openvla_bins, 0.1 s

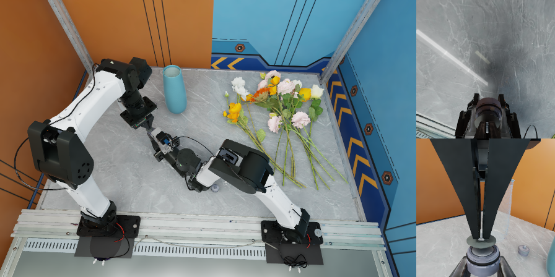R -197 -18 833, -69 -69 22, 72 -64 26, 25. L -206 -41 798, 11 52 84, 72 -63 29, 4. Camera 837, 2 -51 -86

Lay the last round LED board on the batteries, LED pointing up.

128 128 128 128 128 128 0 128 128 129 128 128 128 0
